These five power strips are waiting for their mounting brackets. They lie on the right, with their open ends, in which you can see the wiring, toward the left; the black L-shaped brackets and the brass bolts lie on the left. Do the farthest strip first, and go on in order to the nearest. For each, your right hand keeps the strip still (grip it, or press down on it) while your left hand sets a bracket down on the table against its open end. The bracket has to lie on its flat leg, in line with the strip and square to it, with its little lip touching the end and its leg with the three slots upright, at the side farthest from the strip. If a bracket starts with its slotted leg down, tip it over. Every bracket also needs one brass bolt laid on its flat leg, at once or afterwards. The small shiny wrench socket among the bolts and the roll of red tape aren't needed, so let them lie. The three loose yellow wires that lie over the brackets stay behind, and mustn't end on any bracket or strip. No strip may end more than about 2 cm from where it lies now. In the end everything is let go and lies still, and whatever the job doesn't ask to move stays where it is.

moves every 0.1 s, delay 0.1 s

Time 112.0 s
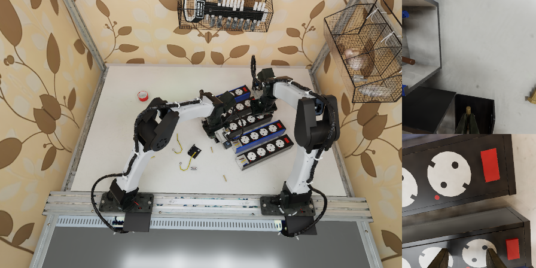C561 R564712395496598518597500522040 L520721372520598499412517457003

R500506498
R500506498
R500506499
R500506499
R500506498 L500500500500500500514
R500506498 L500500500500500500507
R500506498
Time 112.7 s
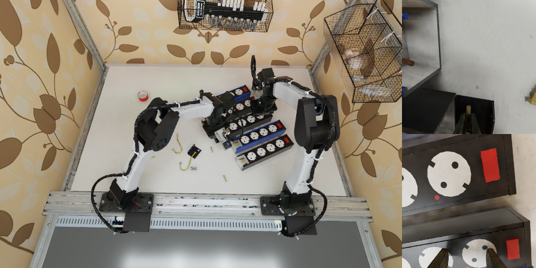C561 R564712395496598518597500522040 L520721371520598498411517457009

R500506498
R500506498
R500506498
R500506498
R500506499 L500491500
R500506498 L500482500
R500504498 L500469500
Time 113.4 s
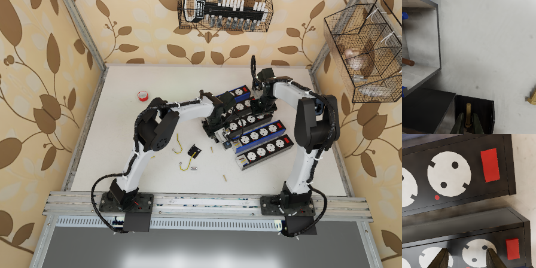C561 R564712395496598518597500522040 L520721371520598498411517457010

R500502498 L501458502
R500500498 L499463501501497499500
R500498498 L496472498501493499500
R500495498 L491479495500486500500
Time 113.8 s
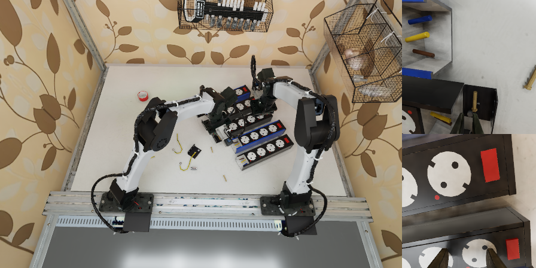C561 R564712395496598518597500522040 L520716372519598498411516456010

R500492498 L489479495500480499500
R500489498 L489478496501476499500
R500485498 L489478499502473499500
R500480499 L490478501503471498500
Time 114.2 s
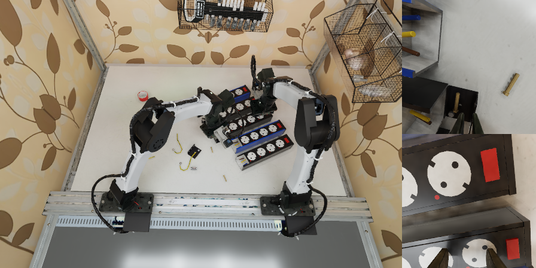C561 R564712395496598518597500522040 L516716368516599495419511442010

R500476501 L490480502503470499500
R500473502 L490481502504469499500
R500472501 L490481503504469498500
R501470499 L490481503504469498500
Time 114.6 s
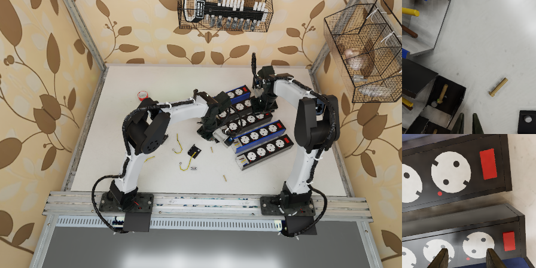C561 R564709395496599516597500522040 L512716366515599497437508423010

R502467498 L491480503504470498500
R505467494501500500500 L491480504504470498500
R508467489 L490482504504469498500
R512468485501501500500 L489482503504469498500
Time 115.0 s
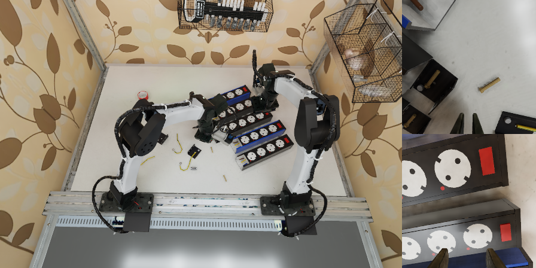C561 R564706394497599514597500522040 L508716364514599499459505409010

R514469483501501500500 L489483503504469498500
R516476479499501500500 L489482504504469497500
R516483475 L489483504504469497500
R516486475497500499500 L489483505505469497500
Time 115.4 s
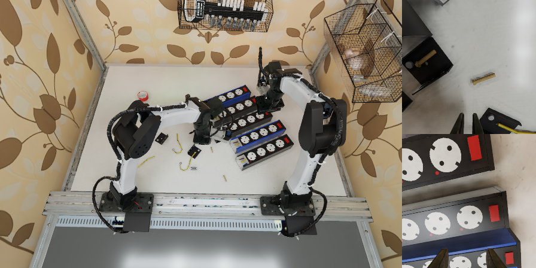C561 R568701390497599513598500521040 L504716361512599501485503401010

R514486476498500499500 L489483505505469497500
R513485479499500499500 L489483505505469497500
R513486479499500499500 L489484505505469497500
R513489481499500499500 L489484505505469497500
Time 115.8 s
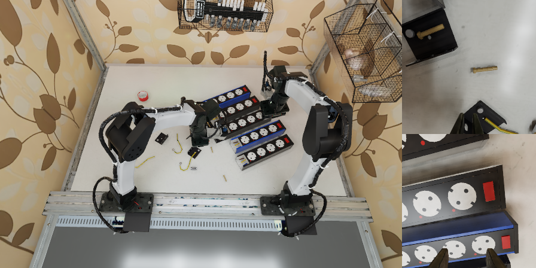C561 R572702384498600509598500520040 L500716359511599503512501401010

R512491483499500500500 L489485505505469497500
R510494485 L489485505505469496500
R508496488500500500500 L488485505505469496500
R505497491 L488485505505469496500
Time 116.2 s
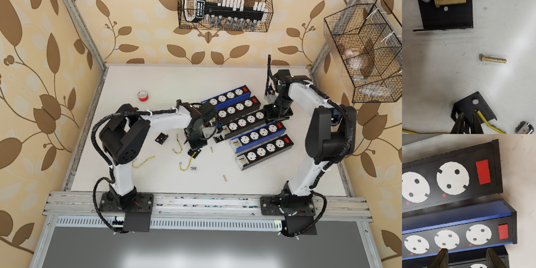C561 R575703379498600506598501520040 L496716357510599504538500408010

R504496496 L489485506505469497500
R503493499503500500500 L493486507506476497500
R502491501504500500500 L493486507506479497500
R502492501504500500500 L493487507506480497500
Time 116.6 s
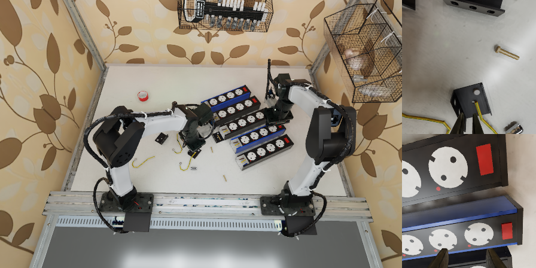C561 R576706377498600504598501520040 L493715356510599506560498420010

R502493499503500500500 L493486507506482498500
R502493499 L494486508506482498500
R502493500503500500500 L493487507506482498500
R502494500 L493487507506483498500
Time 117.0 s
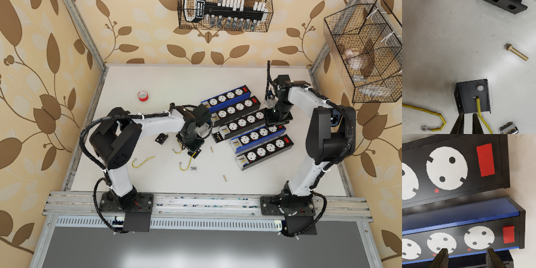C561 R576708377498600505598501520040 L491715355510599507571498430010

R502494500 L493487507507485498500
R502492500 L496487509507489498500
R502491500 L498487510507493498500
R502490500 L499487510507495499500
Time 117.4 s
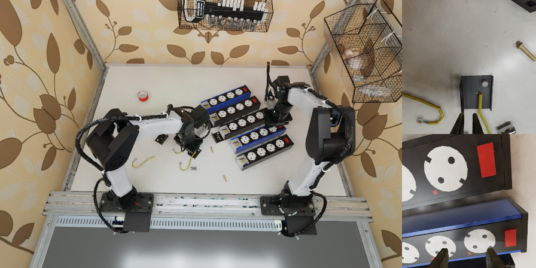C561 R576709377498600505598501520040 L489715354509599508578497438010

R502490500 L499487510507496499500
R502490499 L499487510507496499500
R501491499 L499489508506497499500
R501494499 L500493506504499500500
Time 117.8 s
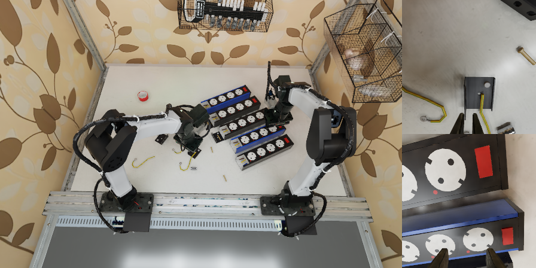C561 R576707377498600507598501520040 L489713355510599511580499440010

R500498499 L499498503
hold
hold
hold
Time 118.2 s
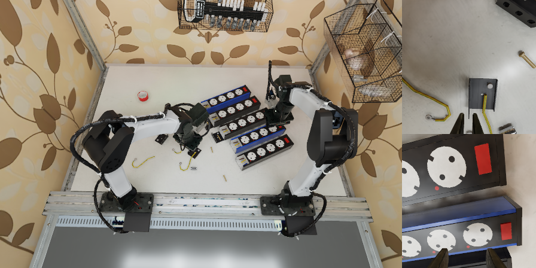C561 R576706377498600507598501520040 L489712356510598514581501441010

hold
R500499502
R500499502
hold
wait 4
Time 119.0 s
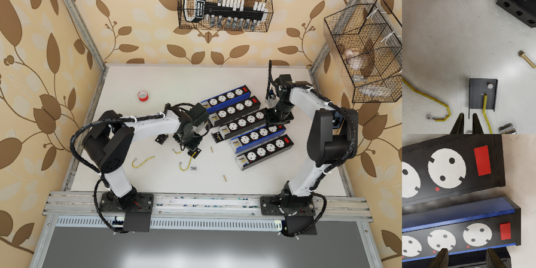C561 R576706377498600507598500520040 L489712357510598514581501441010

hold
R500506500 L501506500500500499506
R500511500 L501512500500500499506
R500511500 L501513500
R500515499 L499516499
R500518497 L499517499
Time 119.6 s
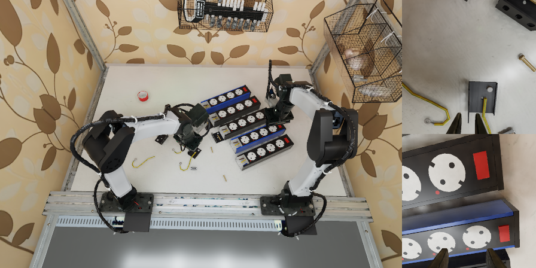C561 R576706378498600509598500520040 L489713357511598516581500441015

R500520496 L498519498
R500520496 L498518497
R501517496 L498515497
R500516496 L499514498
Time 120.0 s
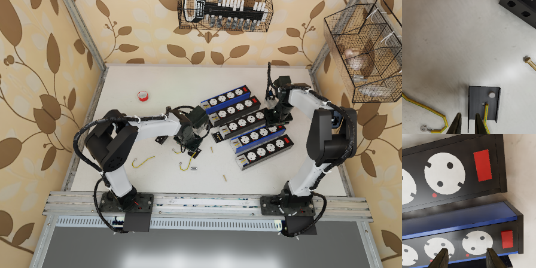C561 R576709378498600509598500520040 L489716357511598516581500441015

R500517496 L499515498
R501517496 L498516498
R501516496 L497514497
R500513496 L497511497
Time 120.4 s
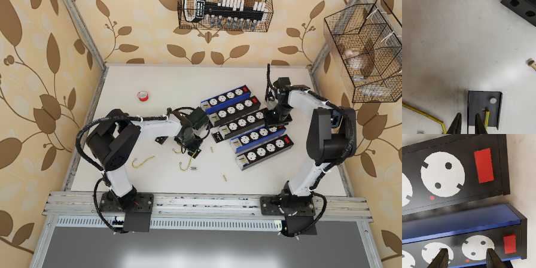C561 R576710378498600509598500520040 L490718358511598516581500441015

R500512496 L498508497
R501512495 L498508496
R501512494 L497508496497500502500
R501510495 L497507496
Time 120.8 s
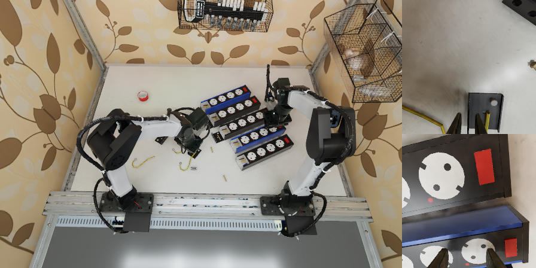C561 R576711378498600509598500520040 L490719358511598516581500441015

R500506497 L498505497
R500506497 L499502498
R500506497
R501506497
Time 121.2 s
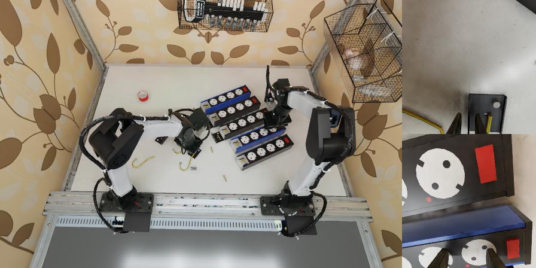C561 R576712378498600509598500520040 L489721357510598515581501441015

R500506497
R500506497
R500506497
R500506497
R500506497
R501506497
R501506497
R500506497 L500499500500500500484
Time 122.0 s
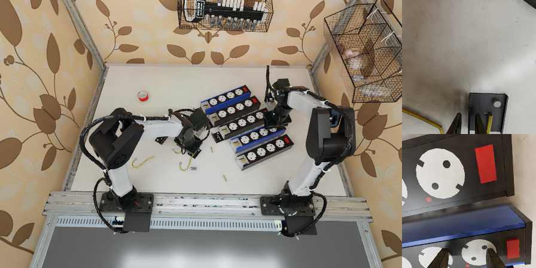C561 R576712378498600509598500520040 L489721357509599514581501441015

R500506497 L500499500500500500484
R500506497
R500506497
R500506497
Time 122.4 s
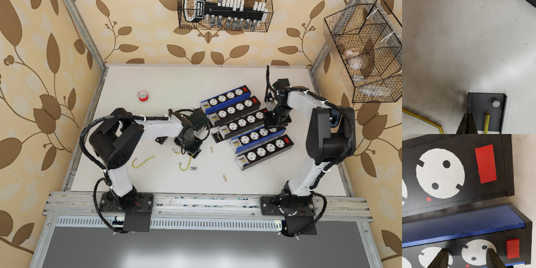C561 R576712378498600509598500520040 L489721357510599514581500441001

R500506497
R500506497 L500493501
R500506497 L500486501
R501506497 L501476502
R500506497 L504466505
R500506497 L510462514503500497499
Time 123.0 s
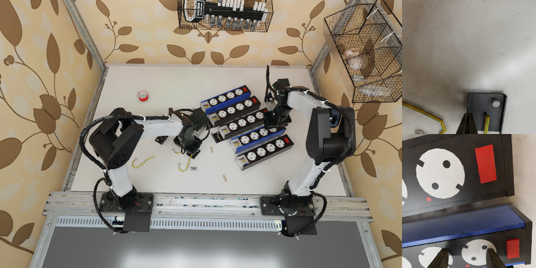C561 R576712378498600509598500520040 L488719356507599512581501441001

R501506497 L514463520503500497499
R500506497 L517470523502498498499
R500506497 L519479522501497499499
R500506497 L517492512499493501499
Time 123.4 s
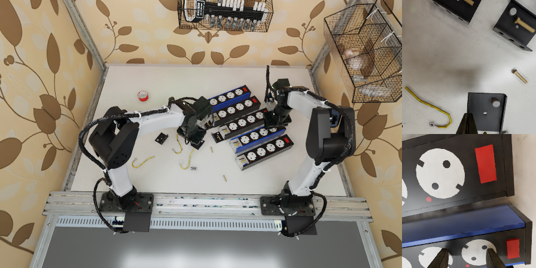C561 R576712378498600509598500520040 L494709363511598515581500442001

R501506497 L515498504498489501499
R501506497 L517498496499483500499
R500506497 L521496494500479500499
R500506497 L524496492501475500499
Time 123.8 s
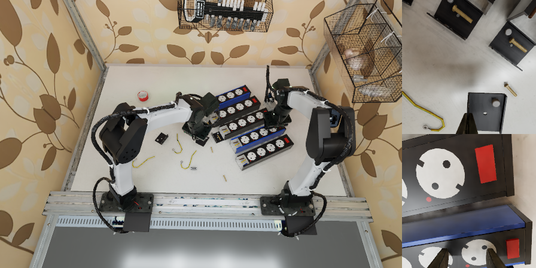C561 R576712378498600509598500520040 L498708364508599513587499450001

R501506497 L523496493502472500499
R500506497 L521497493502470500499
R500506497 L520497493502469500499
R500506497 L521498494502469500499
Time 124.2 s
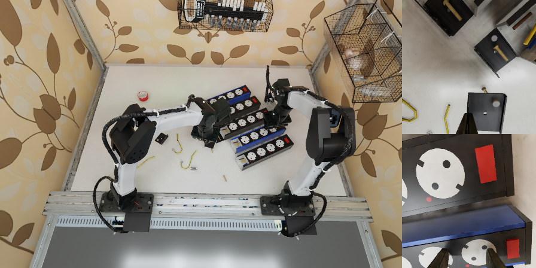C561 R576712378498600509598500520040 L506708361505599514596499471001

R500506497 L521498493502469500499
R500506497 L520498492502469500499
R500506497 L519498491502468501499
R500506497 L518498491502468501499
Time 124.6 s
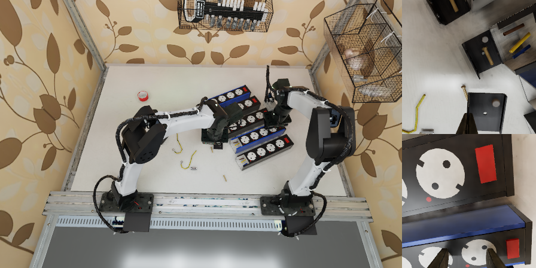C561 R576712378498600509598500520040 L514709358502599515600499498001

R501506497 L518499491501469501499
R500506497 L515505491501470502499
R500506497 L514511491501472502499
R500506497 L508517494501479503499
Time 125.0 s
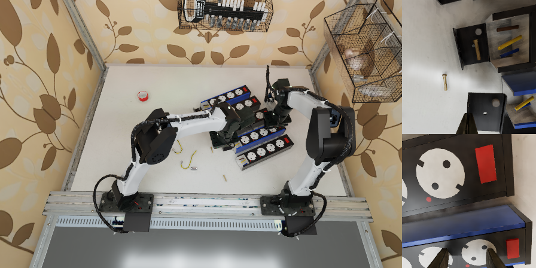C561 R576712378498600509598500520040 L522710355498599515597498526001

R500506497 L503518497502487502499
R501506497 L501515500502492502499
R500506497 L502512502503495501499
R500506497 L502512502503497501499
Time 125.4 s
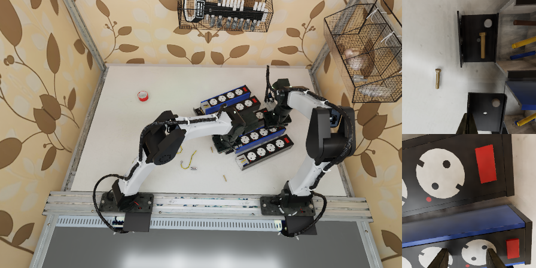C561 R576712378498600509598500520040 L524715354495599513593499538001

R500506497 L502512502503498501499
R500506497 L502512501502499502499
R501506497 L502512501
R500506497 L502512502
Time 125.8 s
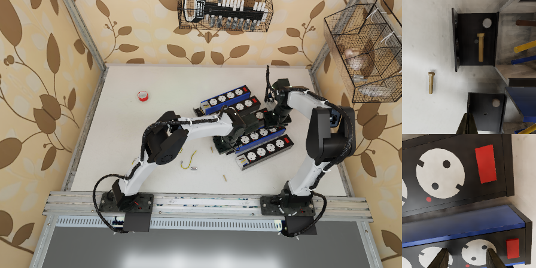C561 R576712378498600509598500520040 L524718354495599514592499539001

R500506497 L503508502
R500506497 L503503502503499500499
R501506497 L503500502503499500499
R501506497 L503499502503499500499
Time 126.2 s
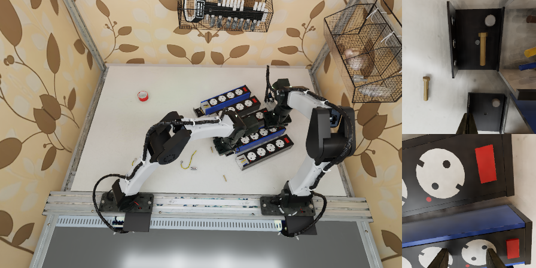C561 R576712378498600509598500520040 L524721355494599513592500539001

R500506497 L501499501503500501499
R500506497
R500506497
R500506497
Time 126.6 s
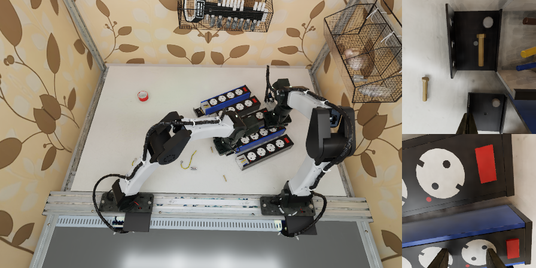C561 R576712378498600509598500520040 L525721355494599515592500539001

R500506497
R500506497
R501506497
R500506497
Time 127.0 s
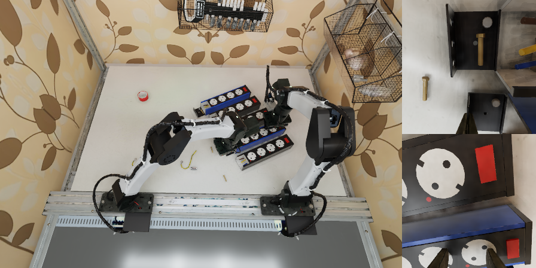C561 R576712378498600509598500520040 L525720355493599516592500539001

R500506497
R500506497
R500506497 L504500501500500498520
R501506497 L507500503501500497520
R500506497 L512500505502500494514
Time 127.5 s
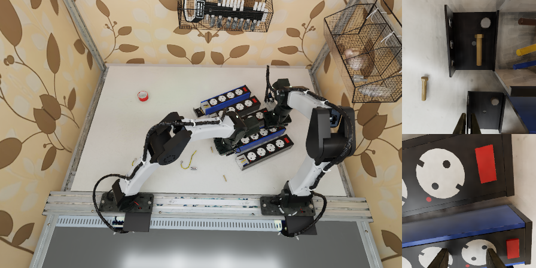C561 R576712378498600509598500520040 L525720355494598516592500539006

R500506497 L516500507503500493500
R500506497 L516500507503500492500
R500506497 L516500506502500492500
R500506497 L515500506502500493500
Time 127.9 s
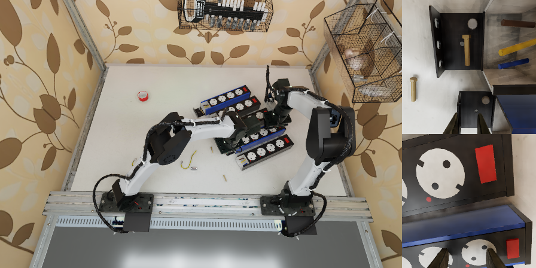C561 R576712378498600509598500520040 L527720356497598518592496539020

R500506497 L516500506502500492500
R501506497 L505500501500500498500
R500506497 L494500496498500503500
R500506497 L494491496498500502500
R500506497 L495482497
R500506497 L496471497
R501506497 L496461497
R500506497 L488471497498502501500
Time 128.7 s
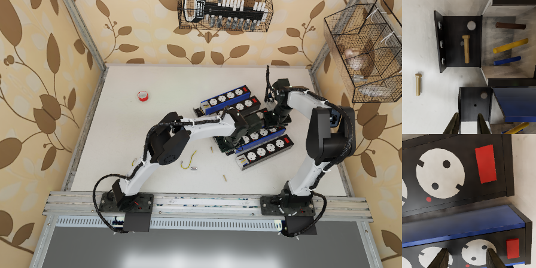C561 R576712378498600509598500520040 L528716356496598517592496539020

R500506497 L480482497497504501500
R501506497 L470493497495507501500
R500506497 L469496499494509499500
R500506497 L475494503495508496500
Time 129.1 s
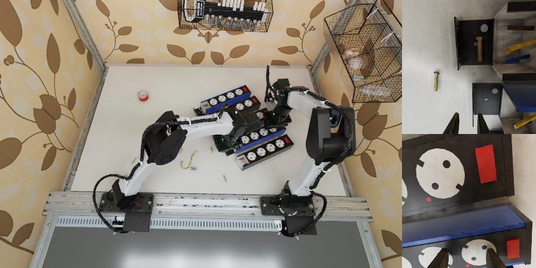C561 R576712378498600509598500520040 L522715355493599515593501536020

R500506497 L483493504496508495500
R501506497 L490493502497508494500
R500506497 L492493499497508495500
R500506497 L492493499497507495500
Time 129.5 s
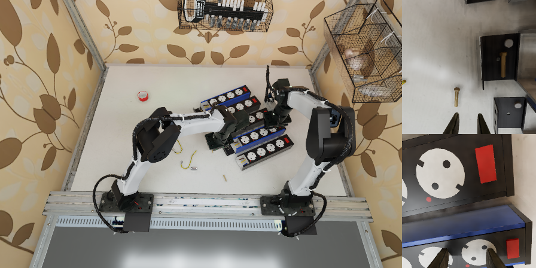C561 R576712378498600509598500520040 L515717357493599512595503531020

R500506497 L494491500497505495500
R500506497 L494491500497504495500
R500506497 L494493500498504495500
R500506497 L493494499498504496500
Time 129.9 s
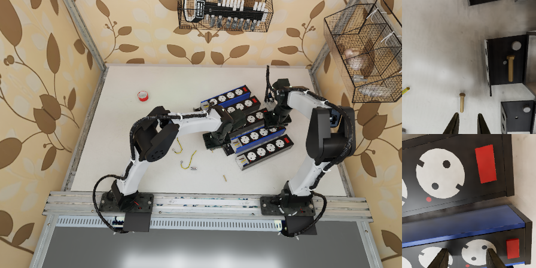C561 R576712378498600509598500520040 L513718357494599510596503528020

R501506497 L495492499498503496500
R500506497 L498490499499503495500
R500506497 L499489499499502495500
R500506497 L499489498499502496500
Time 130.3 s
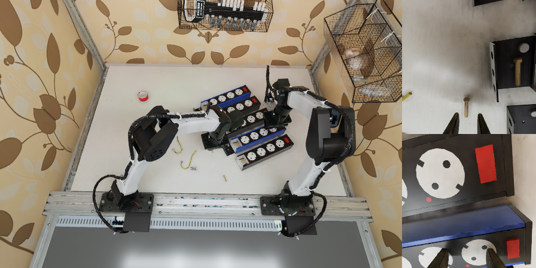C561 R576712378498600509598500520040 L512719357494599510597503526020

R500506497 L500488499499501496500
R500506497 L499488499499501496500
R500506497 L499490499499501496500
R500506497 L499494499
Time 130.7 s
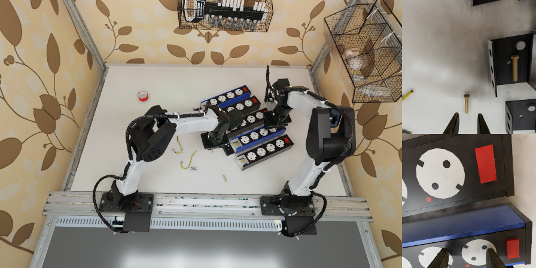C561 R576712378498600509598500520040 L512717357497600509597501525020

R500506497
R500506497 L500502499
R500506497 L500503499
R500506497 L500502500
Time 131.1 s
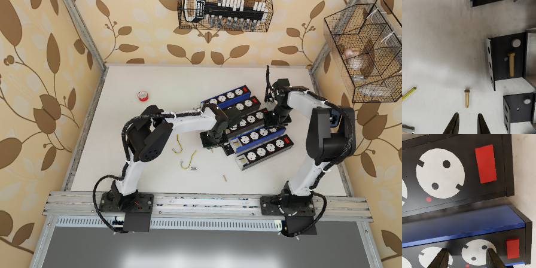C561 R576712378498600509598500520040 L512715357499600509597499524020

R500506497 L499502500
R500506497 L499502500
R500506497 L499502500
R501506497
R501506497
R500506497 L499507500500500501494
R500506497 L499511500500500501494
R500506497 L498514500
R500506497 L498515500
